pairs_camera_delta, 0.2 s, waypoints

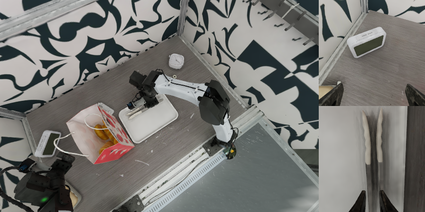R -71 -8 733, -21 41 89, -50 -82 26, 23. L -455 241 569, -60 -27 76, 61 -77 20, 92. Camera 750, 0 -32 -95

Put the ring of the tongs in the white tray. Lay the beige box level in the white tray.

R: position x=+30 y=-27 z=-2 rotation rx=-1.9 ry=+1.9 rz=+3.4 grip=+1 | L: position x=+14 y=+34 z=+0 rotation rx=-8.2 ry=+11.1 rz=-4.2
